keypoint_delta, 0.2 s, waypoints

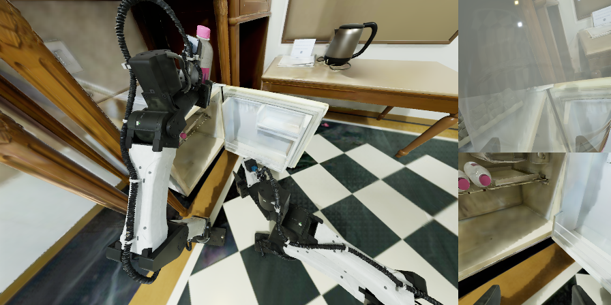R 23 424 279, -44 16 88, 89 -2 45, 55. L -99 144 431, 18 2 98, 93 32 -18, 59. Camera 722, -4 75 66, 100 6 0

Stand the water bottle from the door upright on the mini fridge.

R485480501473497473470501496 L484481528436443513509480488
